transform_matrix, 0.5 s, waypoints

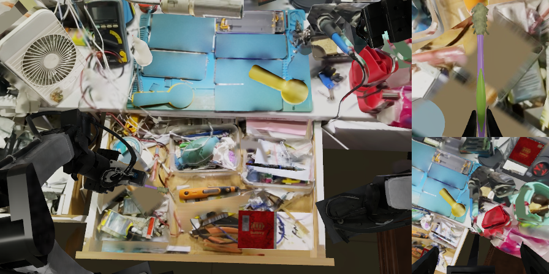R 273 -355 299, 47 1 -88, 0 -100 -2, 92. L 262 221 -41, -20 -26 -94, -84 54 3, 10. Camera -1 2 863, 31 -1 -95, -32 -94 -9
right matrix: 0.884 -0.003 0.467 0.273 -0.011 -1.000 0.014 -0.355 0.467 -0.017 -0.884 0.299; gripper: 0.092
left matrix: -0.506 -0.839 -0.203 0.262 -0.799 0.544 -0.257 0.221 0.326 0.032 -0.945 -0.041; gripper: 0.010

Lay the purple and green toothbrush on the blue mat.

right matrix: 0.884 -0.003 0.468 0.273 -0.011 -1.000 0.014 -0.355 0.468 -0.017 -0.884 0.300
left matrix: -0.207 -0.978 -0.006 0.300 -0.943 0.201 -0.265 0.145 0.261 -0.050 -0.964 0.069; gripper: 0.000
